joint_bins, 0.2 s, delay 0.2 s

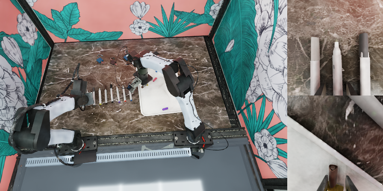R joints 37 126 98 -61 1 -96, 344 -59 22, 1 0 -100, 75 66 1, 25. L joints -15 73 25 -13 -10 -19, 265 280 14, 48 9 -87, 17 -99 -1, 29. Camera -193 -45 888, 47 -1 -88, -6 -100 -2

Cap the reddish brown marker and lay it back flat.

128 128 128 128 128 128 73 129 128 128 128 128 129 84
